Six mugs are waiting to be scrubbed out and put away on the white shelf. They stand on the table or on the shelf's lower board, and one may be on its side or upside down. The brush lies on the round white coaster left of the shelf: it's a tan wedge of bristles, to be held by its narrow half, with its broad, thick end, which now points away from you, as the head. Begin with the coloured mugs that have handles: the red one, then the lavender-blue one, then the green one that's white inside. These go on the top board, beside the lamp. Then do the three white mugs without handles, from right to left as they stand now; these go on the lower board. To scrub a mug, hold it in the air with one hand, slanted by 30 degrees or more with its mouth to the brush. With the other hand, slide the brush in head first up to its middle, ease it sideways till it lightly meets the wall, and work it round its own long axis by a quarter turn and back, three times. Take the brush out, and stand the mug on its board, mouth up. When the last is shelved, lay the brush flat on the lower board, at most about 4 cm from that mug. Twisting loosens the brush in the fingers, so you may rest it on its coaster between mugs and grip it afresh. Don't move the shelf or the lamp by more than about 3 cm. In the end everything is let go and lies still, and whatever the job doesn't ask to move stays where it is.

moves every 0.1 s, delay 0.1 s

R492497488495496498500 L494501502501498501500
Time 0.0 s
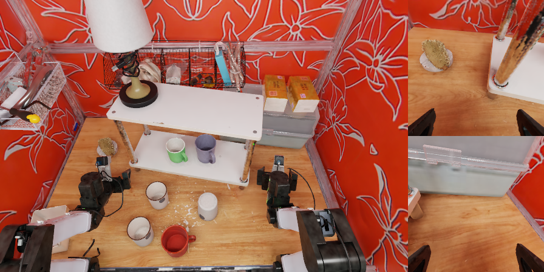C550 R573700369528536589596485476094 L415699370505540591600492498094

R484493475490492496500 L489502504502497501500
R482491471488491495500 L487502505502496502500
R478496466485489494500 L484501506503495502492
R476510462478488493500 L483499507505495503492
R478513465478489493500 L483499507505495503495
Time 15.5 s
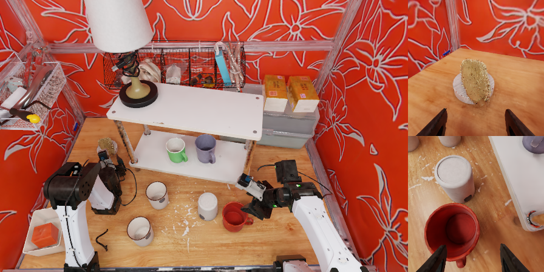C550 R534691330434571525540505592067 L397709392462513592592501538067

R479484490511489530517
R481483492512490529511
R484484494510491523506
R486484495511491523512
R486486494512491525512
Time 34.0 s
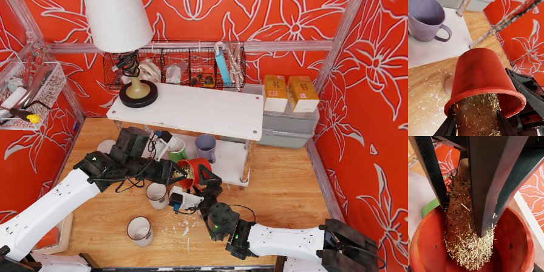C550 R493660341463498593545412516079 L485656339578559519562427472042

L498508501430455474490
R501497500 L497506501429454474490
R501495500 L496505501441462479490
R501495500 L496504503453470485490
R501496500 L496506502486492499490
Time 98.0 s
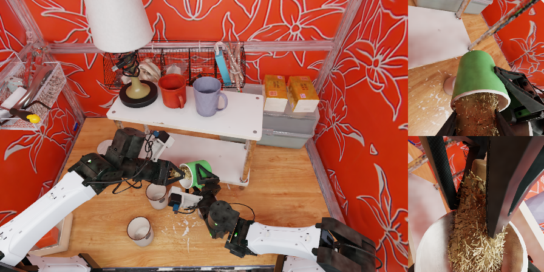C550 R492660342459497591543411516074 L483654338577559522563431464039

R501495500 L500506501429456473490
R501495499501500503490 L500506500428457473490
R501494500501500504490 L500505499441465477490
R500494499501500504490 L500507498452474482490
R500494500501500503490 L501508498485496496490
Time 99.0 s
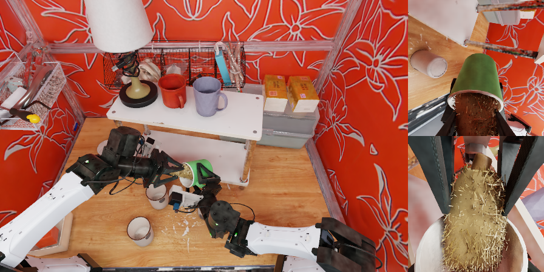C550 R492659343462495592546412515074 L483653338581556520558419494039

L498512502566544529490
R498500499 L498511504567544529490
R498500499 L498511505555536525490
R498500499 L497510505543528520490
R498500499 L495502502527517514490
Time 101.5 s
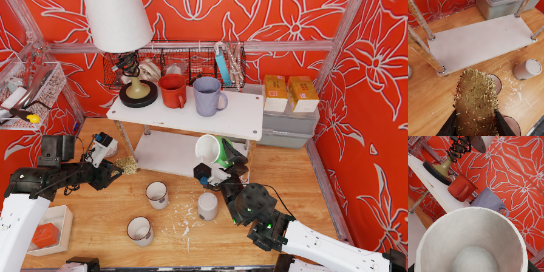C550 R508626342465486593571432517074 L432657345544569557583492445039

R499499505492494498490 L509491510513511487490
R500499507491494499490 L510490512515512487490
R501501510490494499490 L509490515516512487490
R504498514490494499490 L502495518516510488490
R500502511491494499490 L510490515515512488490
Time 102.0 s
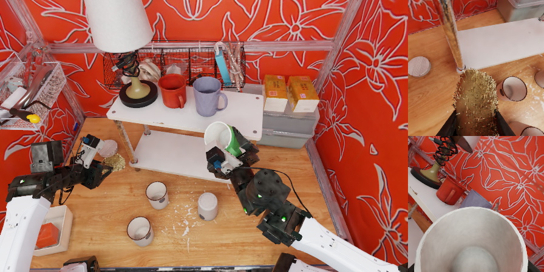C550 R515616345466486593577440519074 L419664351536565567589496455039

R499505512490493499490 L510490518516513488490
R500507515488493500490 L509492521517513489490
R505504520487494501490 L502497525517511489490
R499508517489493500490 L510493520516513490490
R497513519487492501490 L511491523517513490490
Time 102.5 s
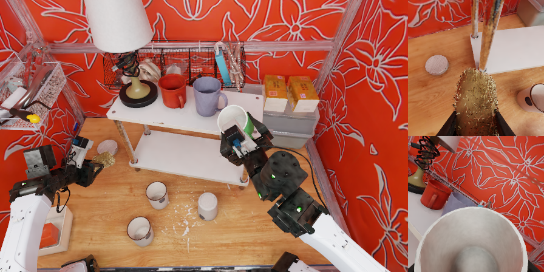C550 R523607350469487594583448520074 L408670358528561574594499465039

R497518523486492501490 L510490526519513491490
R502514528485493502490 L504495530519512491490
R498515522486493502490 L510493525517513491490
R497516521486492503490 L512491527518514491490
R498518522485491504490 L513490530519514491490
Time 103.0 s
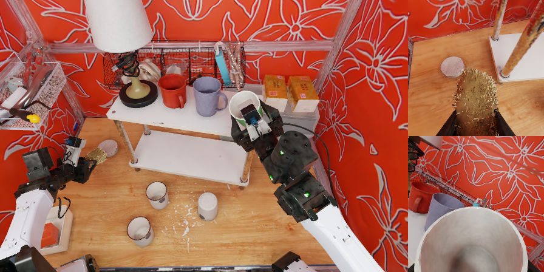C550 R529604357468491594587458526074 L397676368521554581596504473039

R503518528484492505490 L509495534519513491490
R499519523485492504490 L514494528517514491490
R495521521485491504490 L515492529518514492490
R495523521485491505490 L515491533520514492490
R499523525484492506490 L513497537520513493490
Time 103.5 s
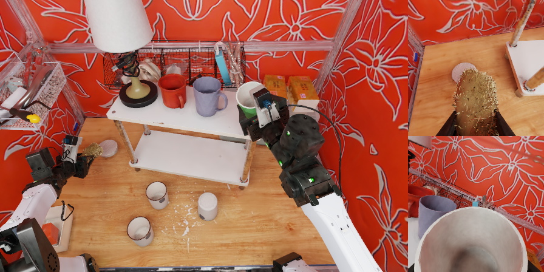C550 R533603365467496594590468531074 L389683379516547587598504479039

R497524522485492505490 L517496529517514493490
R494526520485492505490 L518494529518514494490
R493527519484491506490 L517493532520513495490
R494527521484491507490 L515500536520512494490
R495526519485492506490 L519499528517513495490
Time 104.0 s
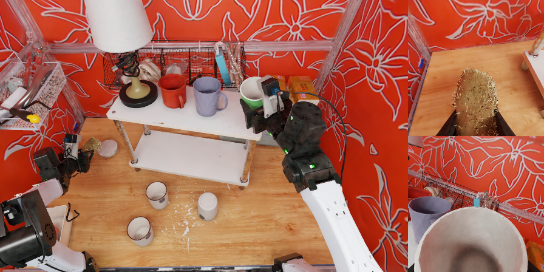C550 R535604370463501593591479536074 L383691389513539591599503485039

R492529516485492506490 L521498527518514495490
R490531514484492507490 L522497528520514496490
R490531514484492507490 L522505532520513496490
R492529513485493506490 L526500526518514496490
R493531511486494504490 L528495522519515498490
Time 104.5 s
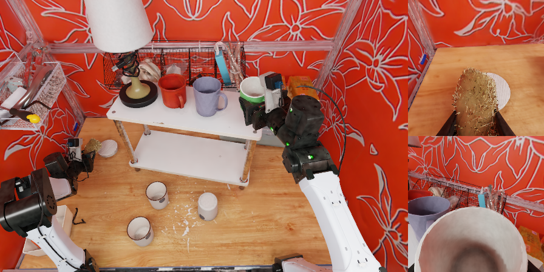C550 R535608374459506591590491542074 L378705397507533594600500493039

R493532509488494503490 L531489519520516499490
R493532508489494503490 L533494518519516499490
R494534508489495502490 L535498514516517498490
R494534509489495501490 L537492512514518499490
R495534508490496500490 L538490510512519499490
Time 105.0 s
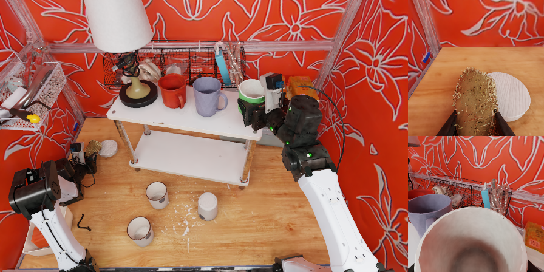C550 R534611375456508590590497544074 L375710401503522597600500497039

R495533508491496500490 L539494507510519499490
R495535508492496499490 L540496506509520499490
R496533507492496499490 L540498505507520499490
R496529505493497499490 L540500504506520499490
R496526504494497499490 L540503503505520499490
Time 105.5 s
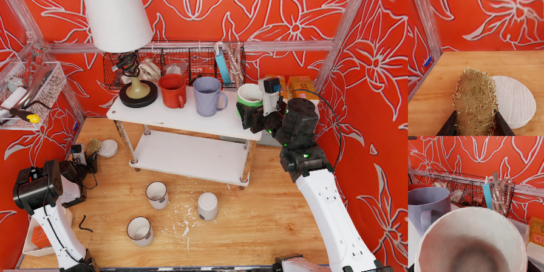C550 R534616376456510589589499545074 L375711402502518598600502498038

R496525504494497499490 L540506502504520499490
R496524503494497499490 L541507501504520498490
R497521503494497499490 L542507500503520498490
R497520502494497499490 L542507499503520498490
R496520502494497499490 L542505499502520498490
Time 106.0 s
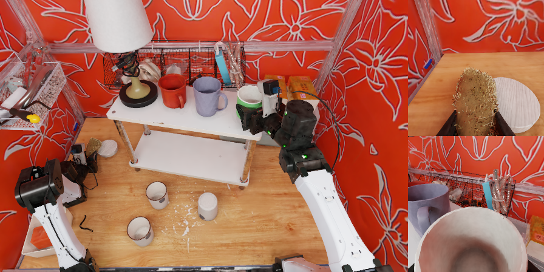C550 R534617376456510589589499545074 L375711403502516599600502498038

R497520502494497499490 L542504499502520498490
R497520503494497499490 L542504499502520498490
R497519503495497499490 L540504498501519497490
R497515502496497499490 L536504497500518497490
R498511502496498499490 L530505496499517497490
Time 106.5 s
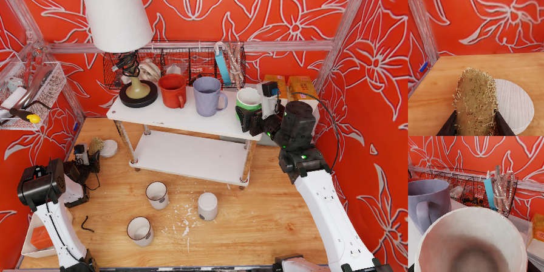C550 R533620376454513588589500546074 L379711404506513599600503493038

R499507502 L524505495499514497490
R500506503 L519504496498512498490
R500503502 L516503496498510498490
R500502502 L513503497498508498490
R500502502 L509503497498506499490
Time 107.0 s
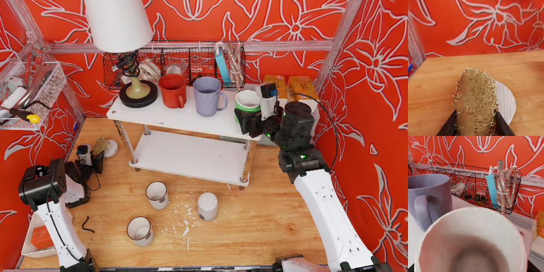C550 R533621376453514587588500548074 L383711403516513598599502484038

R500501502 L505503498498503499490
R500502501 L502502499
L501502499
hold
hold
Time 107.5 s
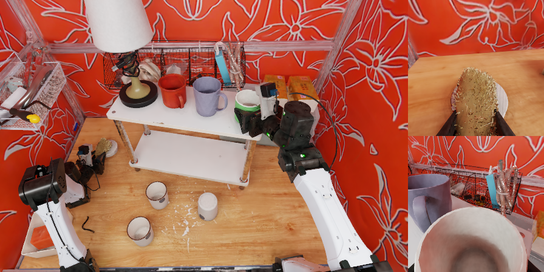C550 R533621376453514587588500548074 L385712403519513597598501481038

hold
R500501499500500500521 L500501500499500500528
R500501499500500500521 L499501500499500500528
R500500500500500500514 L498496502502499501519
L494488504505498502500
R500498500 L494488504505498502500
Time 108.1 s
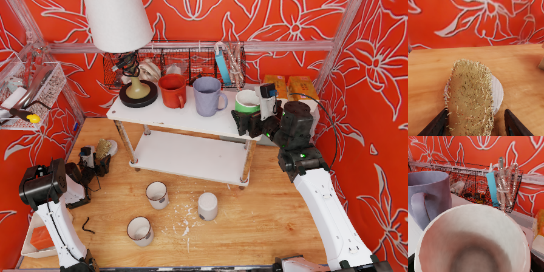C550 R533622376453516587588501548094 L386715402521518596598498479065

R500497500 L494489504505498502500
R507495487 L494489504505498502500
R514493474 L494489504505498502500
R518492466 L495490504505498502500
R518491458501499499500 L496491504504499501500
R516494457 L498495503
R515502461498498497500 L499498502
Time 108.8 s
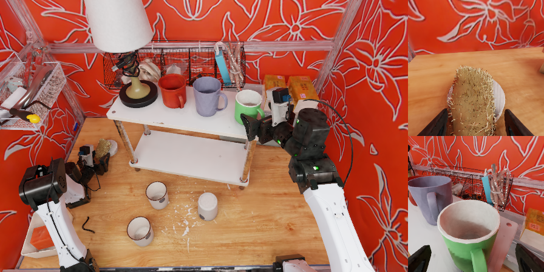C550 R540617365455512589589498545094 L386712403520514597598500480065

R510509466497499490500
R504514471497500482500 L500503500
R499517474497499476500 L500504500
R498516475498499473500 L500504500
R495514475500498471500 L501504500499499500500
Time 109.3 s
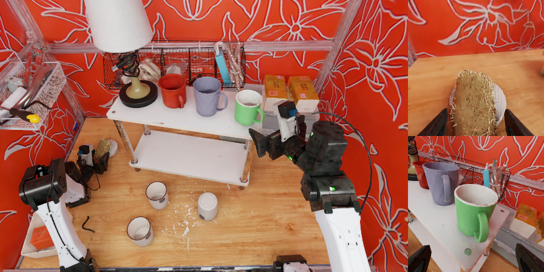C550 R542620354458523588586479547094 L385712403519513597598501480065

R495515476500498471500 L501504500
R494518477500497470500 L500504500
R494520479500497470500 L500504500
R493522480500496471500 L501503500
R493522481500496471500
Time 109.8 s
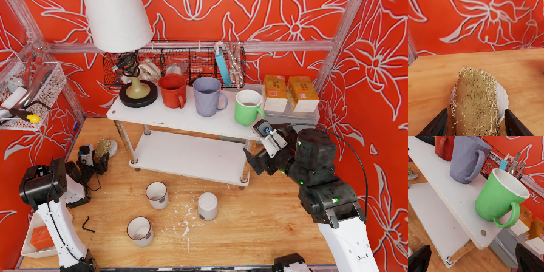C550 R535627345460538584568452554094 L385713403518514597598500482065

R493523483500495472500
R493525484499494472500
R492526485499494472500 L501500501
R491529486499494472500
R490531486499493472500
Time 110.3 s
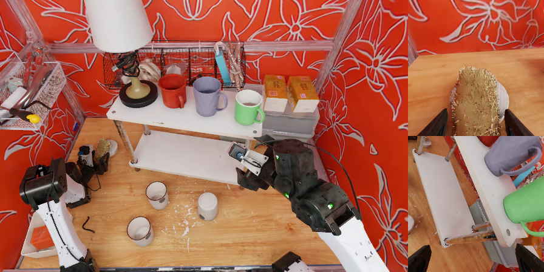C550 R528635338463550578541433562094 L385713403518514597598500482065

R491533487499493472500
R490536488499493472500
R489537488499493472500 L500501501
R489537488499492472500 L500501501500499500500
R489536488500492472500
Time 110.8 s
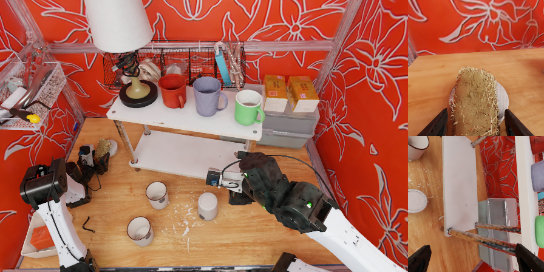C550 R519647333470562572507426567094 L385713403518514597598500482065

R489535488500492473500
R489536488500491473500 L500500500
R490536488500491473500 L500501500
R490535488501491473500
R489536488501490472500
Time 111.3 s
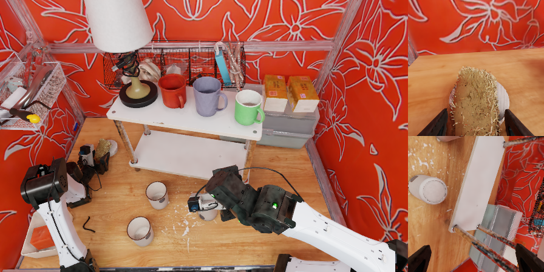C550 R511659328479570568477429566094 L385713404517514598598501482065

R490536488501490472500 L501502500
R492535489501490472500 L501502501
R493535489501490472500
R494534490501490472500
R495534491501490471500
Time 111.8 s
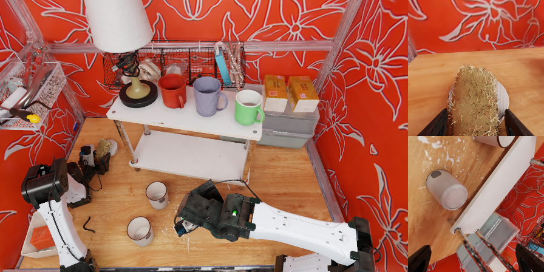C550 R503674323493576565443443560094 L385714404517514597598500482065

R496533493500490471500 L499499501500499500500
R497531494500489471500
R498528496500489471500 L500500501
R498523498500489473500
R501513499501492480500
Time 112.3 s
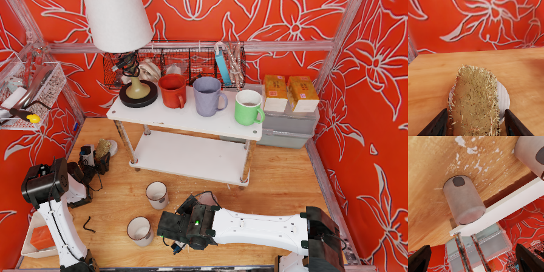C550 R498687321508577564423465552094 L385714404517514598599500483065

R504511501501493480500
R506509502501493480500
R506511503500493479500 L500501501
R507508502500494483500
R509505502500495484500
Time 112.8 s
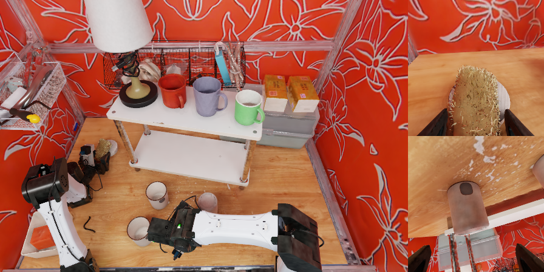C550 R497693321517575564414480547094 L385714404516514598599501483065

R510502503500496486500
R510504504500496485500
R511505505500497484500
R511505505500497484500
R512504505500497484500
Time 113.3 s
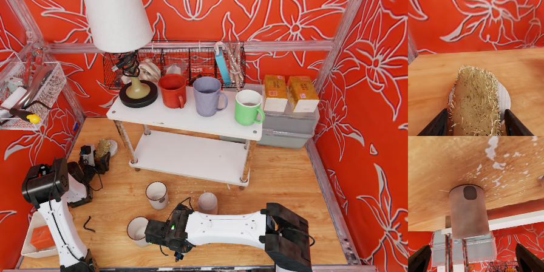C550 R496696322521574564410489543094 L385714404517514598599500483065

R513501505500498487500
R513498504501498489500
R512497503501499491500
R511497502501499491500
R511497502501500492500
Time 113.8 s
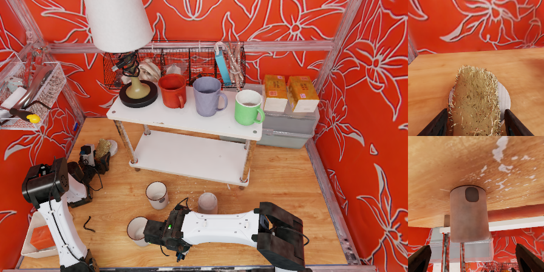C550 R496697323523573564409493541094 L385714404517514598599500483065

R511497501501500492500
R510497501500500493500
R508498501500500495500
R505499501500500497500
R503500500
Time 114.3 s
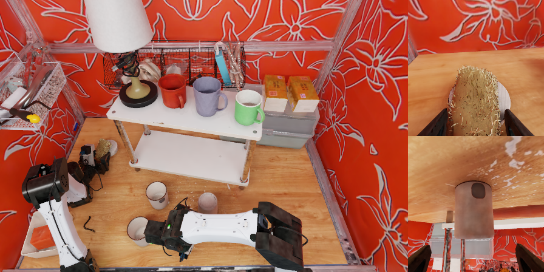C550 R499696323527571565409498541094 L385714404517514598599500483065

hold
hold
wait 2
R504511510
R507520518
R507522519
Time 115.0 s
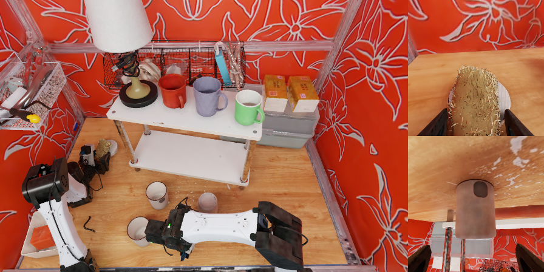C550 R502699326530571564409501542094 L385714404517514598599500483065

R504521519
R498518517501498503500
R499518516501498502500
R499515513
R498514510
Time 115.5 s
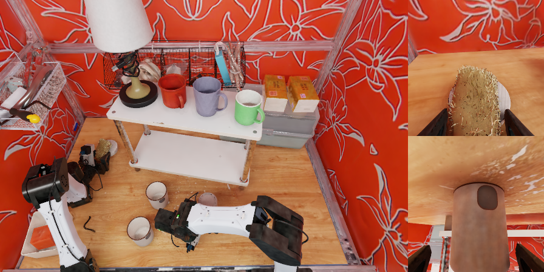C550 R504704332530571564409501542094 L385714404517514598599500483065

R499512509
R500511508
R500511508
R500510507
R500510507
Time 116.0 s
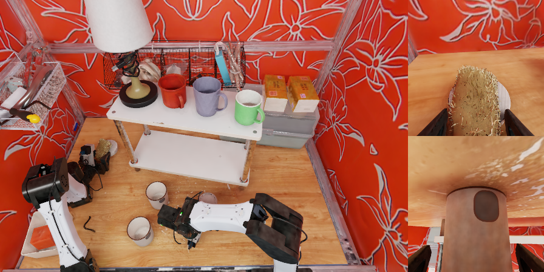C550 R504707335529571564409500541094 L385714404517514598599500483065

R501509506
R500507504
R499506502
R499505501
R500504501
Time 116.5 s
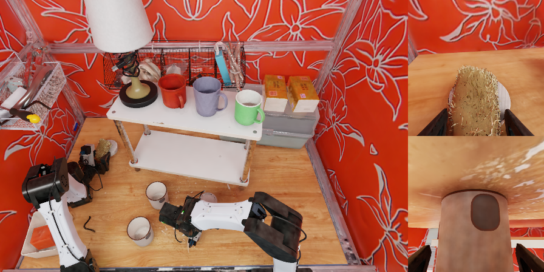C550 R504709336528571564409500540094 L385714404517514598599500483065

R500504500
R500504500
R500503500
R500502500
hold
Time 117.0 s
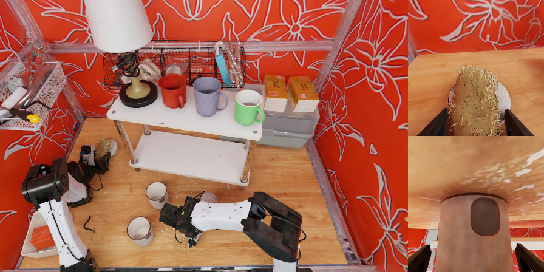C550 R504710336528571565408499540094 L385714404517514598599500483065

hold
hold
hold
R500500500500500500493
R500500500500500500493
R500500500500500500486
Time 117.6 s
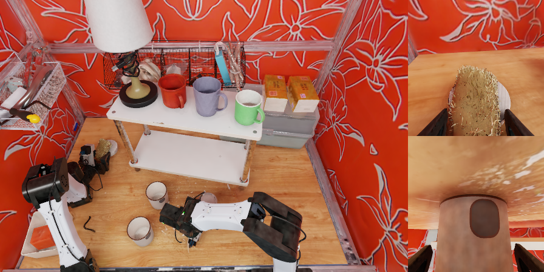C550 R504710336528571565408499540085 L385714404517514598599500483065

R500500500500500500486
R500500500500500500486
R500500500500500500486
R501500500500500500486
R501500500500500500493
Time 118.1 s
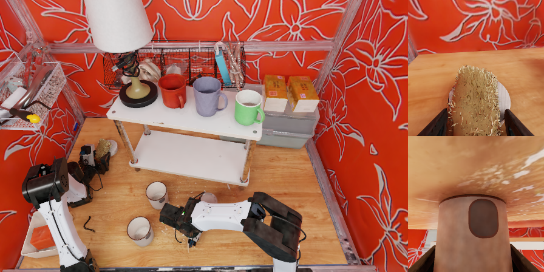C550 R504710336528571565408499540073 L385714404517514598599500483065

R501500500500500500493
R500486500498501502493
R500473500495501505490
R498470499490502511490
R495467499487502518490
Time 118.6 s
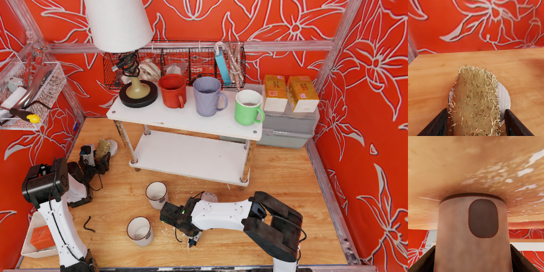C550 R506708336527576559409499543073 L385714404517514598599500483065

R489469498486502523490
R485474497484501525490
R481479496484501525490
R479482495484501526490
R477482494484501528490
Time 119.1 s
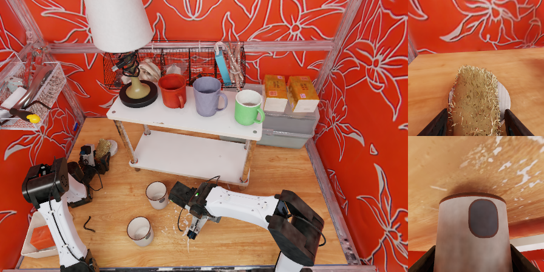C550 R506705336512591540414489549073 L385714404517514598599500483065

R475481494485501530490
R473480495485501531490
R473482495486501531490
R474484493485501531490
R475485492485501531490
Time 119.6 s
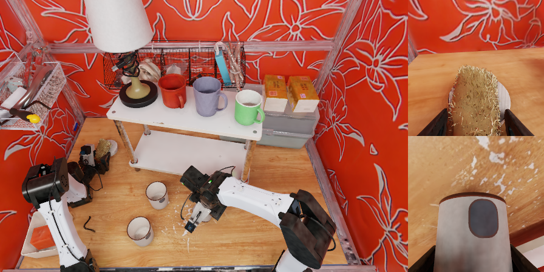C550 R503705334489597521422479559073 L385714404517514598599500483065

R474484491484502531490
R472483492485502532490
R471482493485502532490
R472481493484503533490
R472479494484503533490
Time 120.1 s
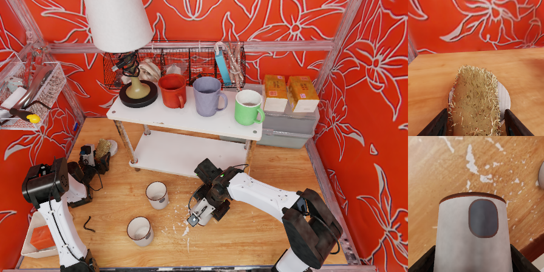C550 R502707332469595503431475568073 L385714404517514598599500483065

R472479494483504533490
R472479493482503533490
R472480493481503532490
R474482494480503531490
R475484494479503531490
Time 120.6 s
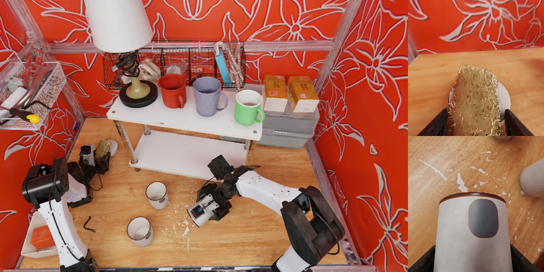C550 R499708331445583488445474579073 L385714404517514598599500483065

R478491495484501526490
R479493496489500521490
R480492498494498518490
R482491500497498515490
R485492501498499513490
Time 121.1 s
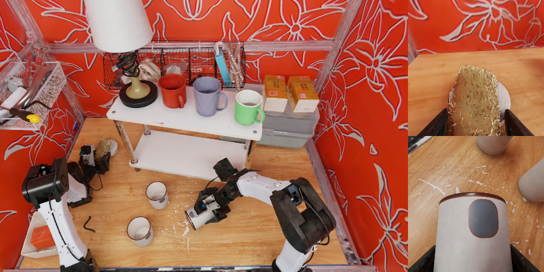C550 R497712329433572480450477584073 L385714404517514598599500483065

R487494501498499511490
R489497500498499509490
R490498500498500508490
R492501500498500506490
R493503500498500505490
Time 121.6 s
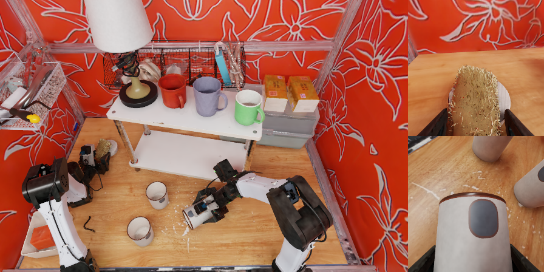C550 R495713330429567480451474583073 L385714404517514598599500483065

R494503500498500503490
R496502499
R497502499
R498502499
R498502499
